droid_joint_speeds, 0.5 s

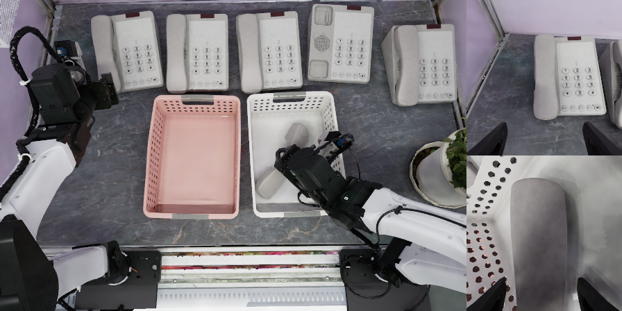R joints 50 77 27 -1 15 83, 238 -97 42, 60 28 -75, -43 -68 -60, 72. L joints 7 80 43 4 -2 1, 408 354 148, 83 12 -54, 13 -99 -3, 77. Camera 16 28 796, 30 1 -95, -1 -100 -1

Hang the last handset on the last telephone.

[0.00, 0.00, 0.00, 0.01, 0.00, 0.00, 0.23, 0.01, 0.00, 0.00, 0.00, 0.01, 0.00, 0.17]
